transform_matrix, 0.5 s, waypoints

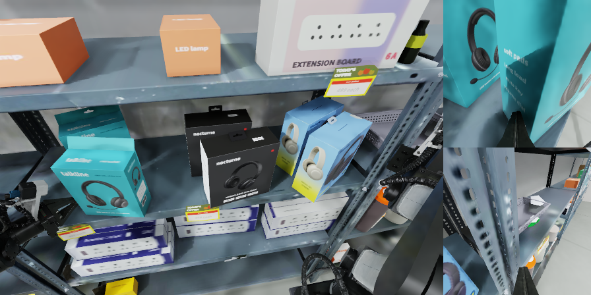R 216 -579 203, 63 -75 -19, -77 -64 0, 0. L 332 305 55, 67 -73 -11, -73 -68 5, 0. Camera -81 -36 547, 75 -13 -65, -17 -99 0
right matrix: 0.117 -0.766 0.632 0.216 -0.147 -0.643 -0.752 -0.579 0.982 -0.005 -0.188 0.203; gripper: 0.000
left matrix: 0.106 -0.733 0.672 0.332 -0.049 -0.679 -0.733 0.305 0.993 0.045 -0.108 0.055; gripper: 0.000

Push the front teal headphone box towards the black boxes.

right matrix: 0.120 -0.765 0.633 0.216 -0.144 -0.644 -0.751 -0.578 0.982 -0.001 -0.187 0.202
left matrix: 0.092 -0.750 0.655 0.332 -0.091 -0.662 -0.744 0.263 0.992 0.009 -0.129 0.054; gripper: 0.001
